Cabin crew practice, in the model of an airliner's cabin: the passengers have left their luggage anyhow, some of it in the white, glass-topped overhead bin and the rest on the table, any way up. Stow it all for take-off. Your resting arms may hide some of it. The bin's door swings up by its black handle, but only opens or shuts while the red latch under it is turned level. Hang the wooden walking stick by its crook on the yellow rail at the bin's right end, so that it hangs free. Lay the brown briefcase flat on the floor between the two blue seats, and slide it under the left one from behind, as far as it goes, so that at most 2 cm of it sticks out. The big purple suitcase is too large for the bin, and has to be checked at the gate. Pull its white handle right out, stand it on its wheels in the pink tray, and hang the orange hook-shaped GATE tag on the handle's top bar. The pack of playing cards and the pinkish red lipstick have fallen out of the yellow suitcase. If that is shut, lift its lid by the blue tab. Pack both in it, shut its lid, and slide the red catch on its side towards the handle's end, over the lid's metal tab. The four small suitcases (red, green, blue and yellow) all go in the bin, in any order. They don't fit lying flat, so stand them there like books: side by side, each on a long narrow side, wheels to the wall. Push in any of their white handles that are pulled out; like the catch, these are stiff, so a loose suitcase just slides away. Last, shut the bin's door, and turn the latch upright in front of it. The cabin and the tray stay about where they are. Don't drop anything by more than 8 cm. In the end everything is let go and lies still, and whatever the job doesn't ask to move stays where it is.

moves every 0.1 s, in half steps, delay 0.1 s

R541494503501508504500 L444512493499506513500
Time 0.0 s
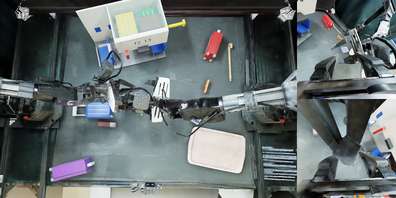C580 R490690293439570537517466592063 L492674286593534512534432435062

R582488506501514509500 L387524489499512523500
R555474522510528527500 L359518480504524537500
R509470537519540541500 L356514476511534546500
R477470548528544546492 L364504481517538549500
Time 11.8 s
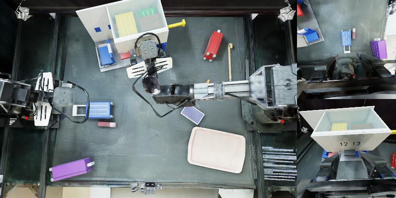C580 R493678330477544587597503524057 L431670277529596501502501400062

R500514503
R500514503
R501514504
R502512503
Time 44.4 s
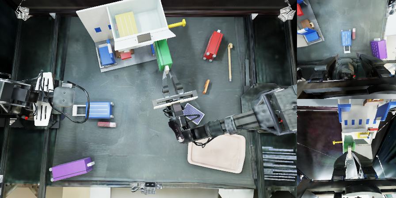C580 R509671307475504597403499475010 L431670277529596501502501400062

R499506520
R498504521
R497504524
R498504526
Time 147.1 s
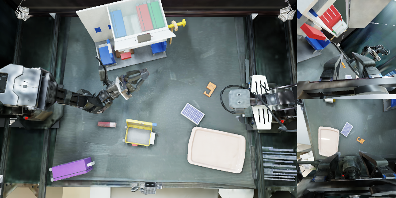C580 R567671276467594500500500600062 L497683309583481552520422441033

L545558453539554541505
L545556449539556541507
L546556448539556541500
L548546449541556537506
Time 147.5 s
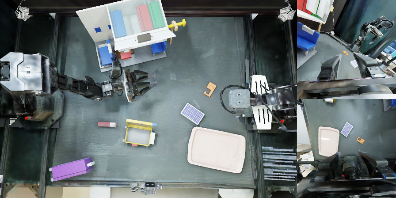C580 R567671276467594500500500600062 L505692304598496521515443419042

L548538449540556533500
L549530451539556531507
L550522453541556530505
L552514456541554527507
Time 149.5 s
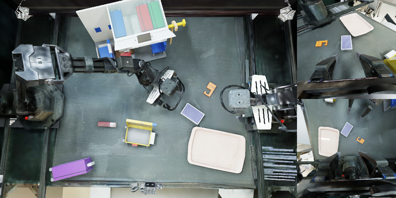C580 R567671276467594500500500600062 L527707284569556454445499417062

hold
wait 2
L508510497501502502500
L514520492
L516524488
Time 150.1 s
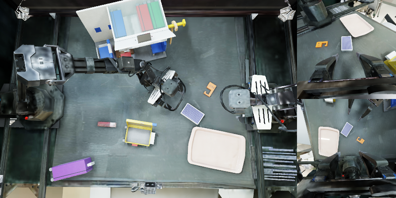C580 R567671276467594500500500600062 L529707283569556454445500417062

L510516490
L510512490
L511510495
L513512494
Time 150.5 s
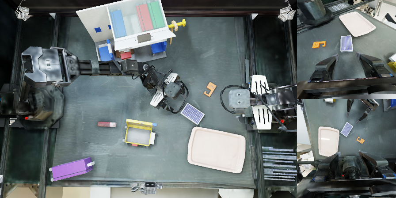C580 R567671276467594500500500600062 L531711281568557454444499417062

L511510492
L511508492
L511508492
L508504497
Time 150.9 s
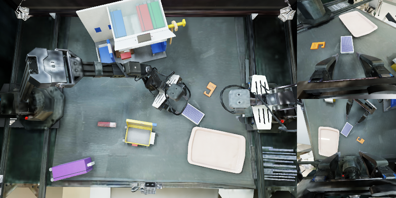C580 R567671276467594500500500600062 L533712280568557454444499417062

L503502498
hold
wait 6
L505504497498502501500
L508508494
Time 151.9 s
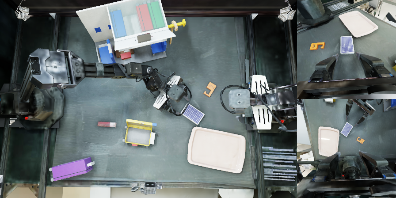C580 R567671276467594500500500600062 L534713280568557454444499417062

L510510490
L510510490
L510510490
L511510492
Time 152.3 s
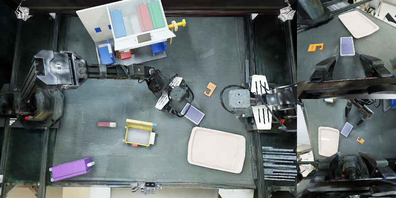C580 R567671276467594500500500600062 L536714278568556453443499418062

L507508495
L504502499
hold
hold
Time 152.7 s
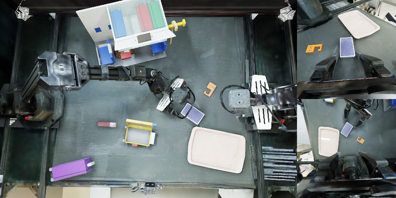C580 R567671276467594500500500600062 L537715277567557453443499418062

hold
L500500503500498500479
L500500503500498500479
L497500500500500500488
L498500501500500500491
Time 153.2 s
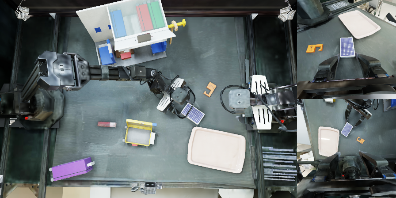C580 R567671276467594500500500600062 L537715278568557453444499417051

L498500501500500500491
L499500498500500500491
L499470498498498501490
L497444500
L504424509502492499490
L513410518505486497490
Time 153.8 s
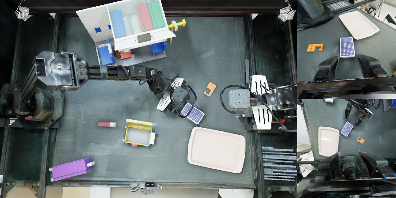C580 R567671276467594500500500600062 L537712278567557453445496416051

L516428533507466495490
L517442545508452494490
L510460552505438497490
L502470555503430498490
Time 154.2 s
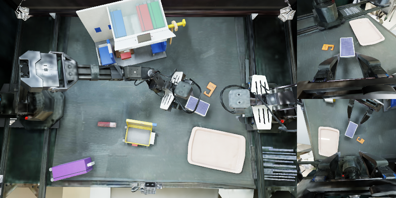C580 R567671276467594500500500600062 L539703284576558471465499406051

L490476559502428499490
L483478559502428499490
L476480556500430497490
L470480555500430497490
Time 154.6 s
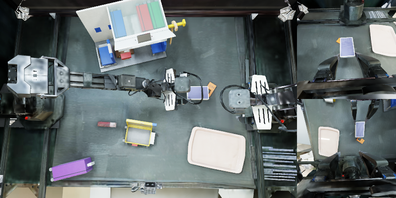C580 R567671276467594500500500600062 L537702294581558506509498400051

L464480553500428497490
L456484553502428499490
L450486547503430498490
L446486545504430499490
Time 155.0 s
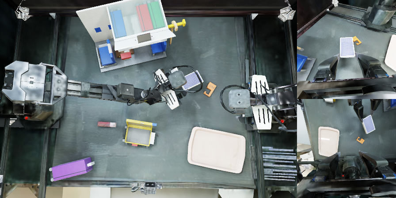C580 R567671276467594500500500600062 L530701304571559540551497414051

L444486542506430498490
L443490538506430498490
L440500530506430501490
L440502525506432501490
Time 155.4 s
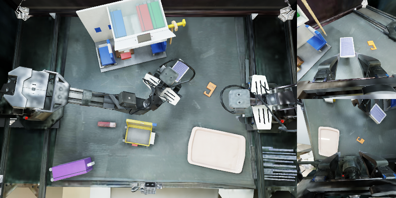C580 R567671276467594500500500600062 L519700310547558566583497444051

L438498519508432501490
L435498516508430501490
L438498509508432501490
L440498505507434503490
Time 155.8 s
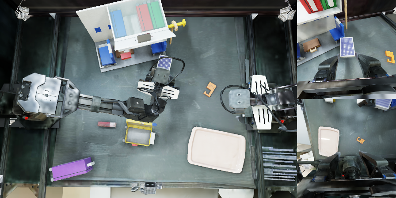C580 R567671276467594500500500600062 L507701313514557581599499484051

L451500507504442502490
L460504513502450499490
L474510528502464496490
L481514545502476496490
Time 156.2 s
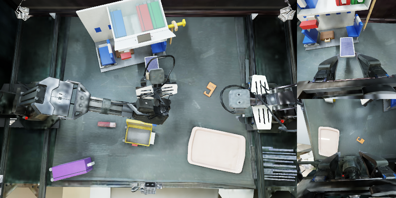C580 R567671276467594500500500600062 L499703313487557581599499517051

L487518561502488499490
L488520567
L483520566
L474520577505498504490
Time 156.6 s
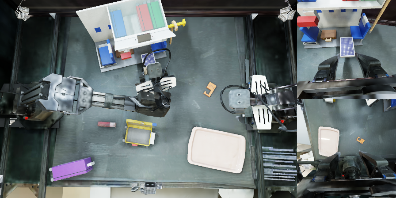C580 R567671276467594500500500600062 L497706317482559579597497524051

L475510576507496503490
L479498571507492503490
L486490546507494503490
L495490513506500501490
